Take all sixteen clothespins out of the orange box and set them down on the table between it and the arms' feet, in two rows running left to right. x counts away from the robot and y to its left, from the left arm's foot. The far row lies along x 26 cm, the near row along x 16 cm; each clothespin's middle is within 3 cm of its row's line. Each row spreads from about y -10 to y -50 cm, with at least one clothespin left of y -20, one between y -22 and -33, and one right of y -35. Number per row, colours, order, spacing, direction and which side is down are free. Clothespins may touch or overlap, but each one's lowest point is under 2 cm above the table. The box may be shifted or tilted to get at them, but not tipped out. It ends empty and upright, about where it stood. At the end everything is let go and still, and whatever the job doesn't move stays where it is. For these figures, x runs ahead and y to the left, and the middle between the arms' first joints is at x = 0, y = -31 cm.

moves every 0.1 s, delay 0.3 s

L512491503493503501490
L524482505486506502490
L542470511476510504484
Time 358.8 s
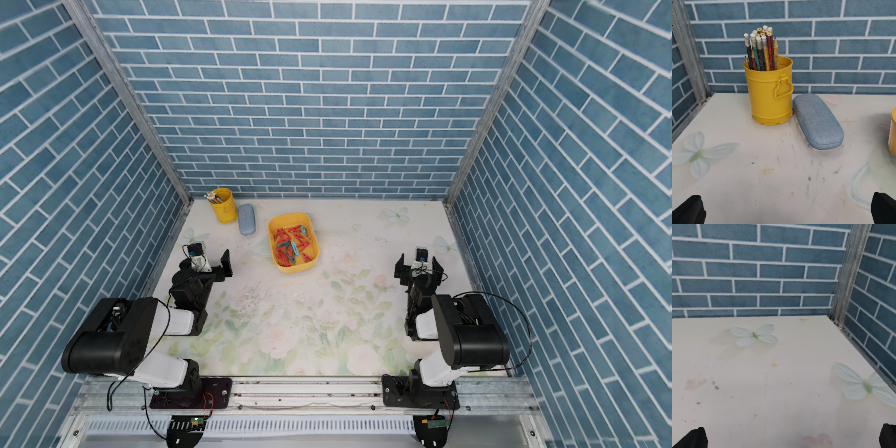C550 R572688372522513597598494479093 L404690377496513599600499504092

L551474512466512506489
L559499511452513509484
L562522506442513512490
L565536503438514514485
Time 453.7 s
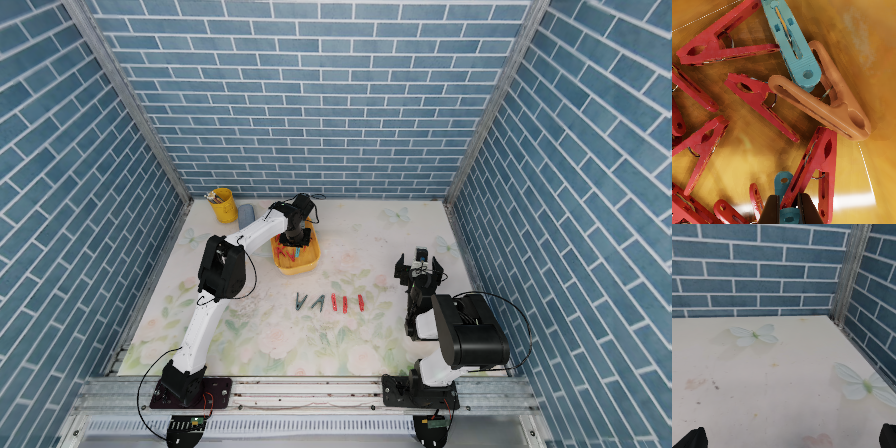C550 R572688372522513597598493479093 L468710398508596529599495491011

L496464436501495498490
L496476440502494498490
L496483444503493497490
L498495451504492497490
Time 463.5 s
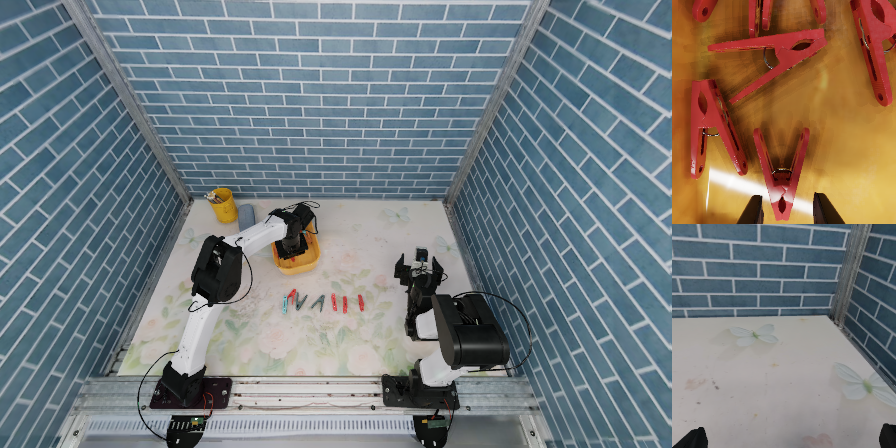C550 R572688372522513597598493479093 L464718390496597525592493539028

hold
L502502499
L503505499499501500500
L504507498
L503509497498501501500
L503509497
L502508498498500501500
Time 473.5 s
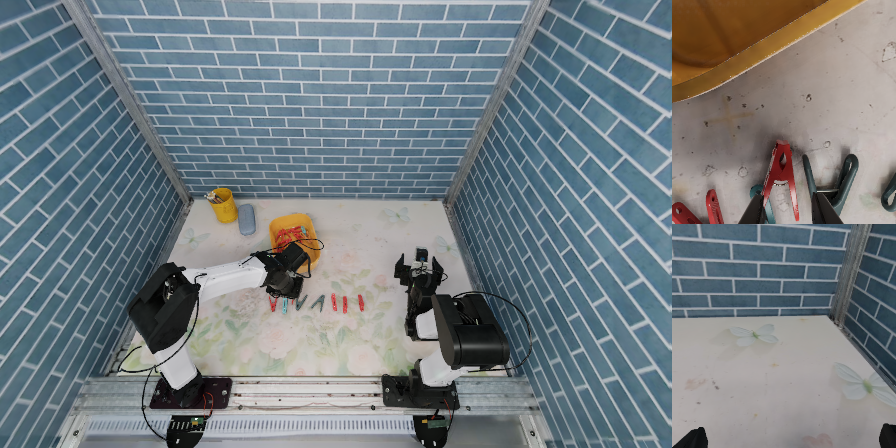C550 R572688372522513597598493479093 L468716352516595528598488483027

L499505507505496499500
L497506504503497500500
L496506502502497501500
L496505502502497501500
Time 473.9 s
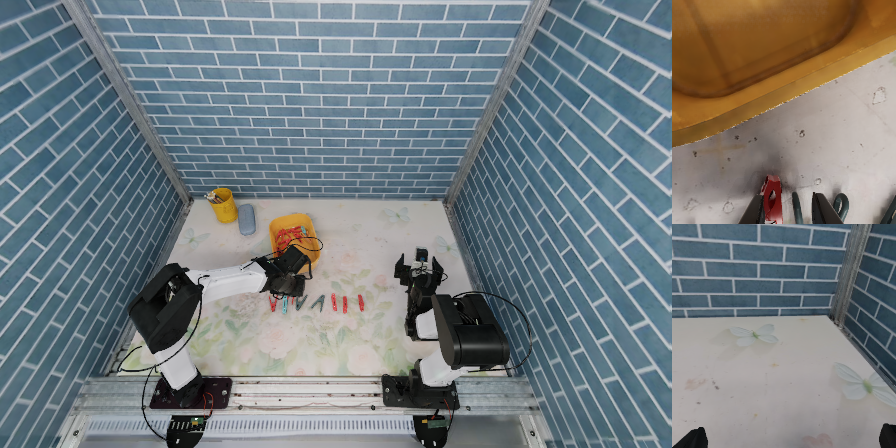C550 R572688372522513597598493479093 L471716356520591536598483487027

L495505501502497502500
L495505501502497502500
L496504501
L498503501
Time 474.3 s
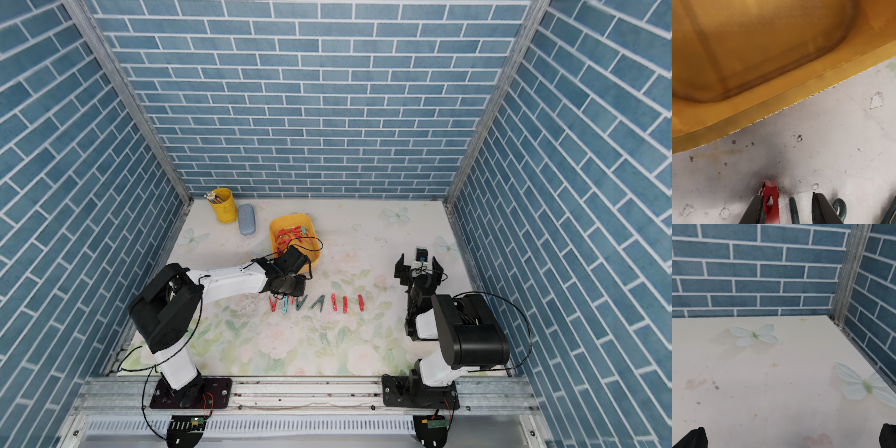C550 R572688372522513597598493479093 L471716357521591537598483487027

hold
hold
hold
hold
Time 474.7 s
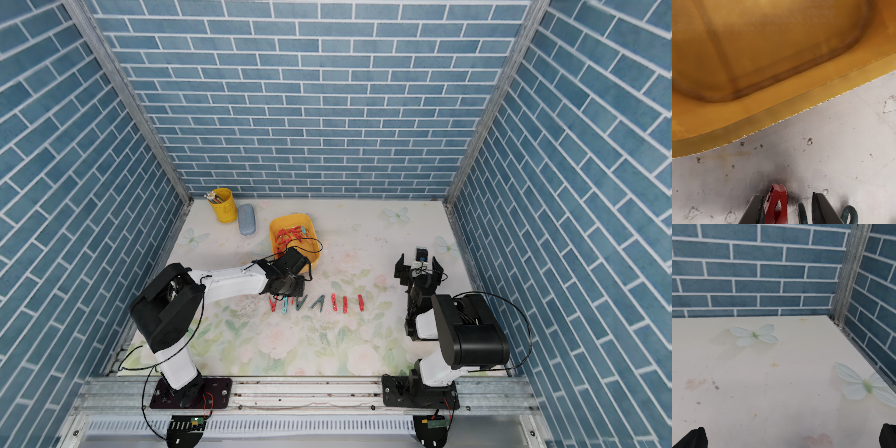C550 R572688372522513597598493479093 L470717357518591538598485489027

L499503500499500500500
L498505500498500501500
L497507501
L497508500497500501500
L498507500497500501500
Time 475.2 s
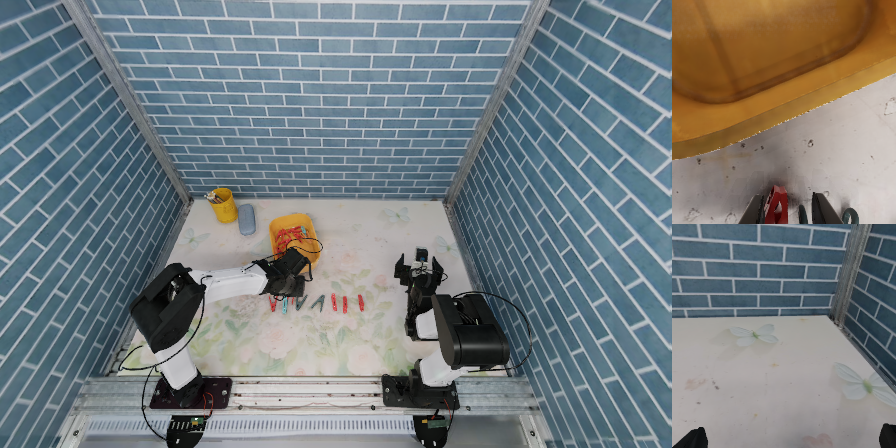C550 R572688372522513597598493479093 L470718357518591538598485489027

L499506499
L499506499497501501500
L499506499
L499506499497500501500
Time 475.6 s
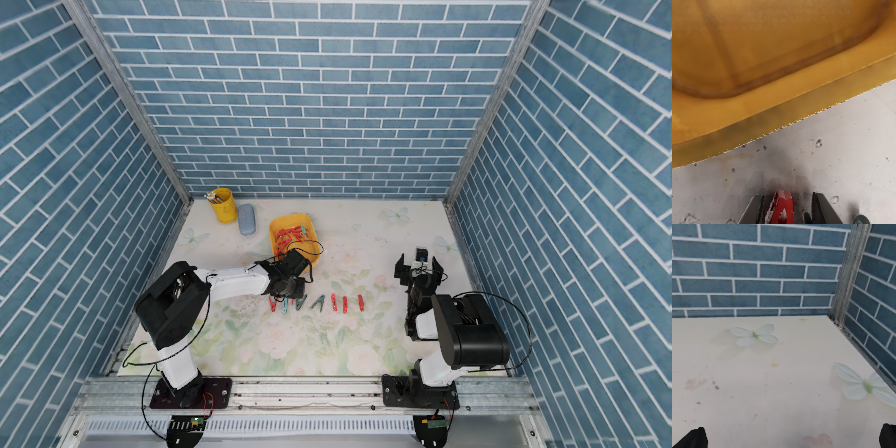C550 R572688372522513597598493479093 L469721356516592536599487489027

L500500500500500500500
hold
hold
hold
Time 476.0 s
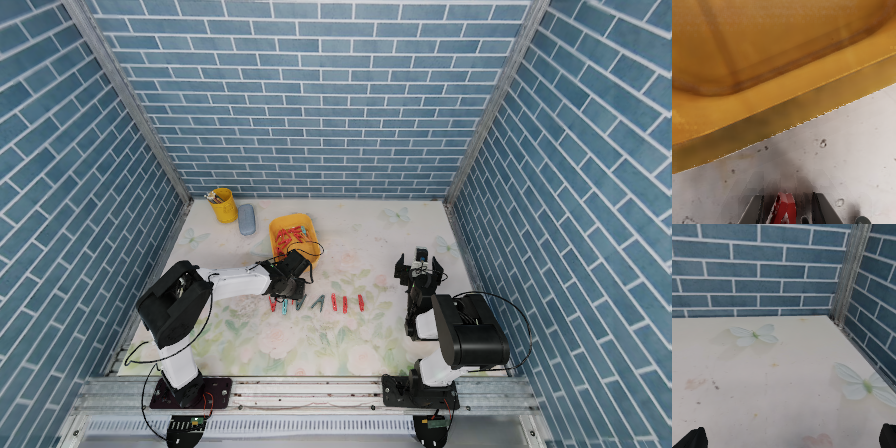C550 R572688372522513597598493479093 L469721356516592536599487490027

L498500500500500500473
L499500500500500500473
L499501499499500500481
L499501499499500500481
L500501499499500500482
hold
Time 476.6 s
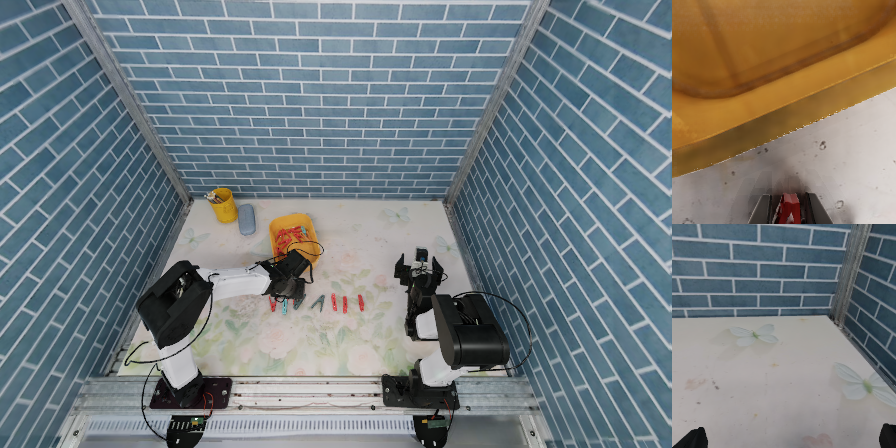C550 R572688372522513597598493479093 L469721357516592536599487490019

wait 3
L502498498
L504495497
L508495497
L510494497
L511494495
L510495493
L506496493
L504498493
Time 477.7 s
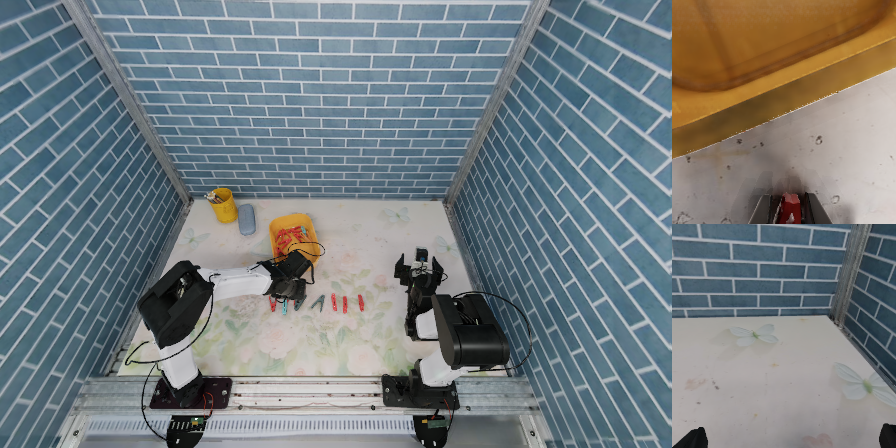C550 R572688372522513597598493479093 L470721355515592535599488490018

L502499495
L501500496
L501500496
L501500496
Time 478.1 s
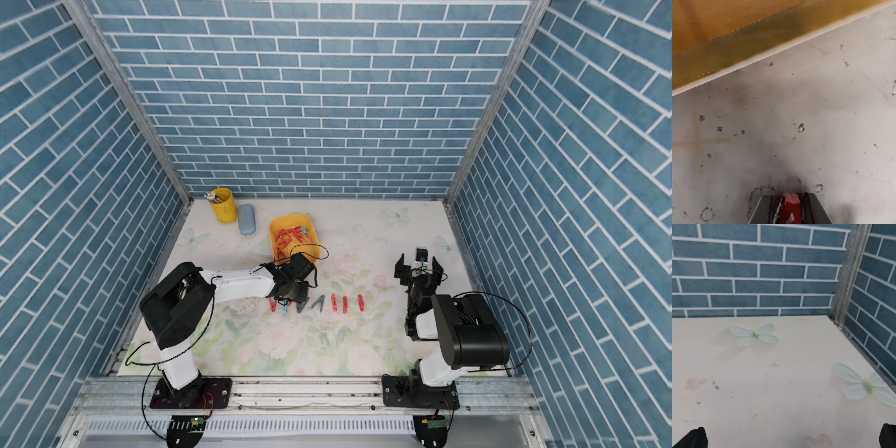C550 R572688372522513597598493479093 L472721354515592535599488490018

L501501496500501499514
L501501496500501499510
L501501496500501499508
L498501497
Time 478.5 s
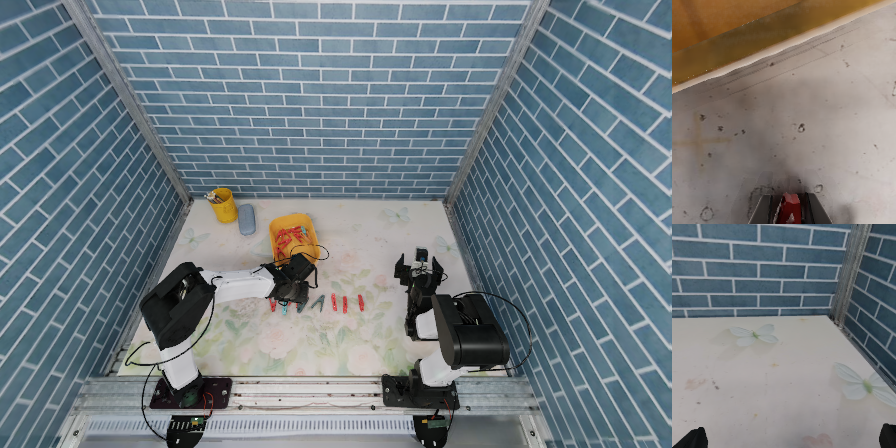C550 R572688372522513597598493479093 L472721354515592536599488490019

L499501497
L499501497
L499501497
L499501497
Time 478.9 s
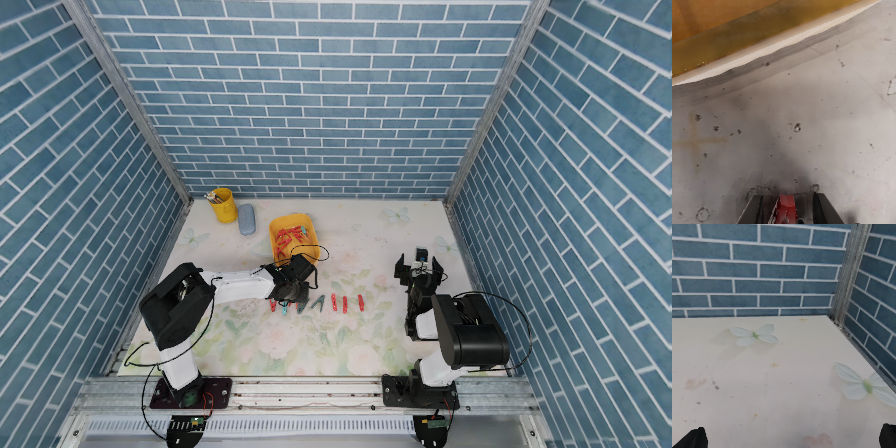C550 R572688372522513597598493479093 L472722354516592537599487490028

L499501497
L499501497
L498494496
L498487495
L496470498
L495453502
L496440516501500499487
L496434528503500497487
L489443537501497499493
L484455538499495501500
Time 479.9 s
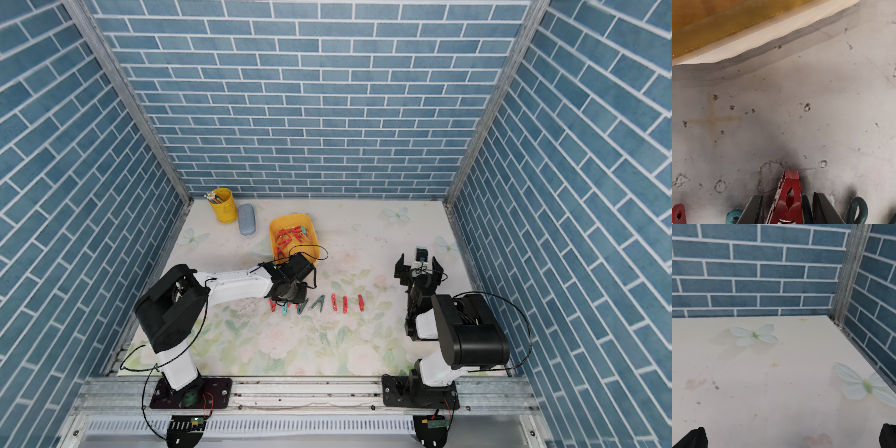C550 R572688372522513597598493479093 L471714353514593534599489490022

L483467541495485504500
L482480542491475507500
L479494543490464510500
L473500541490456513500
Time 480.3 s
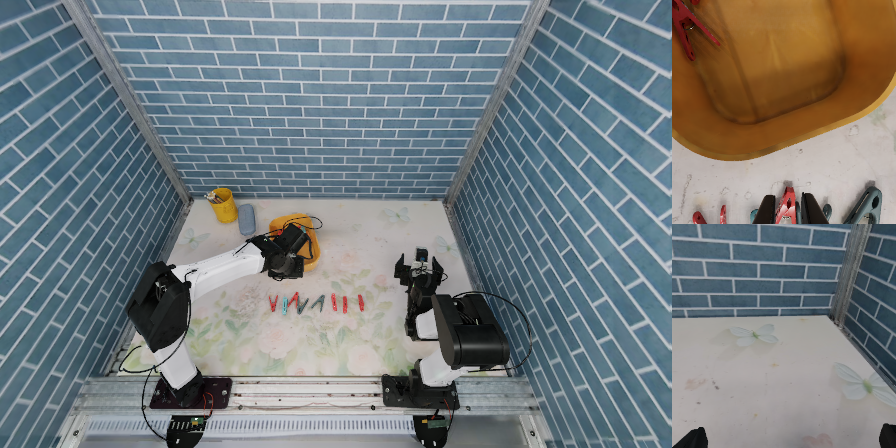C550 R572688372522513597598493479093 L469698367514592538599486498015

L472507531493454514500
L472511521496454515500
L476512505497464514500
L482509497498474512500
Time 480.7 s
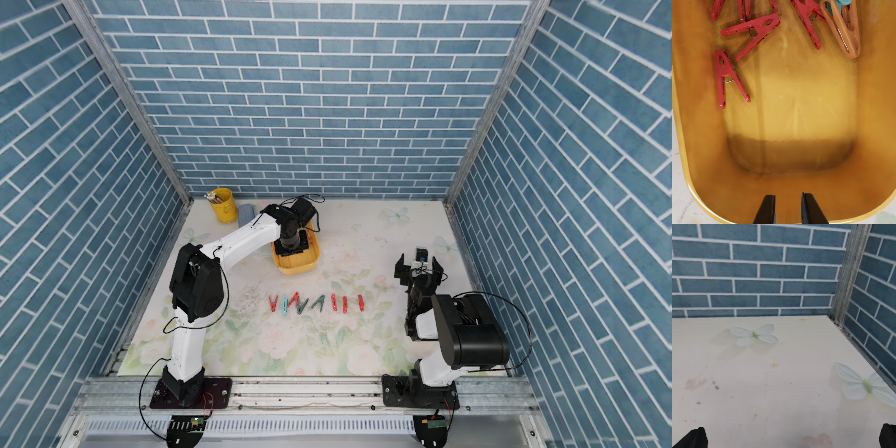C550 R572688372522513597598493479093 L468698385496595532594493535015

L484501493499485509500
L487495495500491506500
L490492498501495505500
L493492500502497504500
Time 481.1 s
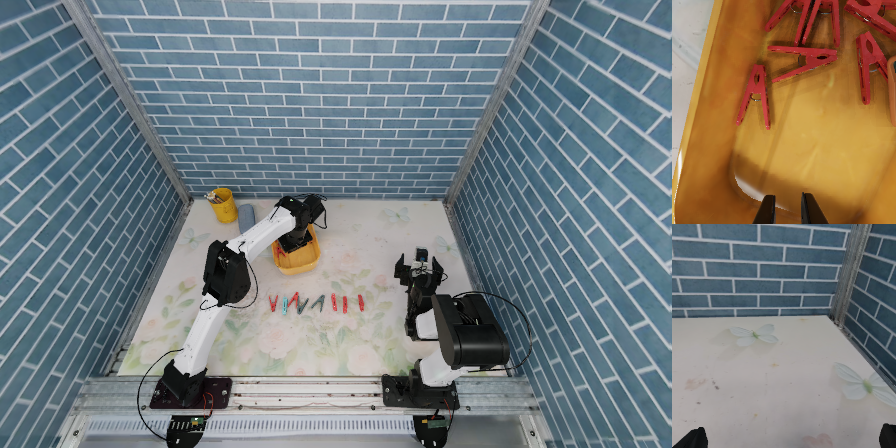C550 R572688372522513597598493479093 L465704388479595524580502561015

L494492501502499504500
L494494501501499504500
L495494501501500503500
L497497501
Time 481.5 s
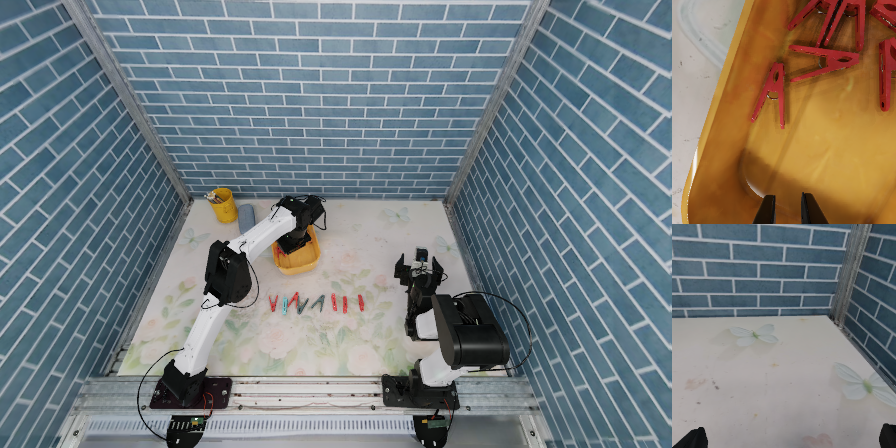C550 R572688372522513597598493479093 L463704387477594523577504563015

L498501499
L499501499
hold
hold
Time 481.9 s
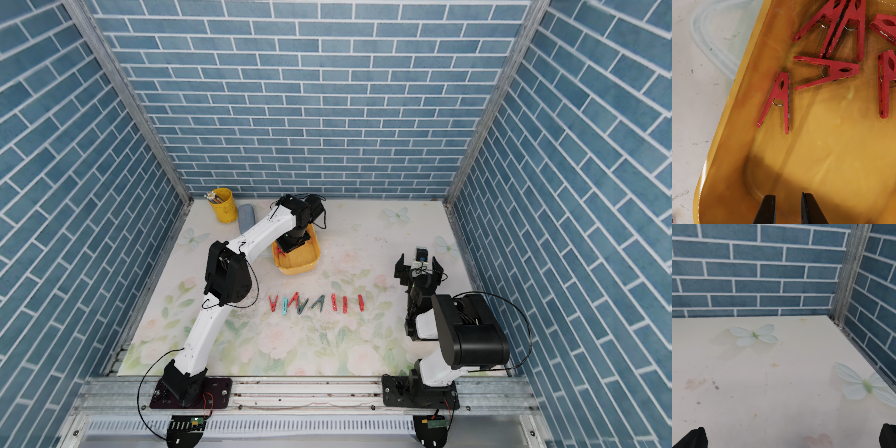C550 R572688372522513597598493479093 L462702387474593525577505564015

L501502500
L501502500
L501502500
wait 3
L494512507501500499500
L488523513502499498500
L485533517503499498500
L485529524506499496500
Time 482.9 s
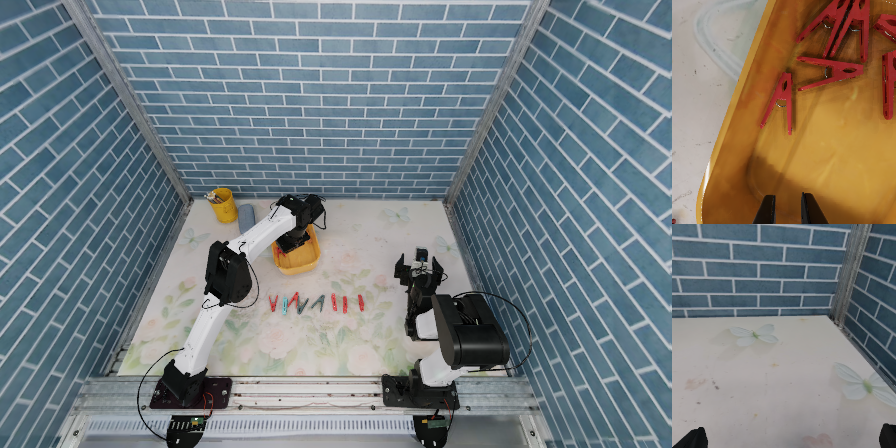C550 R572688372522513597598493479093 L462703387473593524577505564015

L491519525508499495500
L497512522508500495500
L502505517507501496500
L502502512506501497500
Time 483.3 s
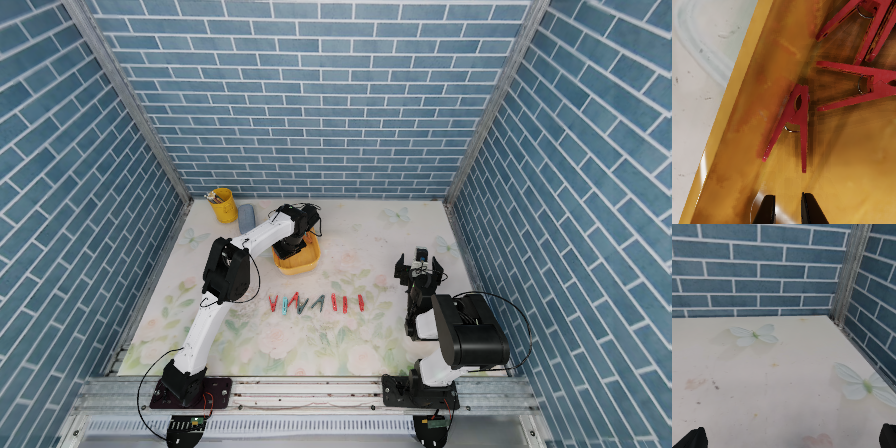C550 R572688372522513597598493479093 L456717389472594521576508565015

L500499509504501497500
L499497506503500498500
L499494506503500498500
L498493506503500498500
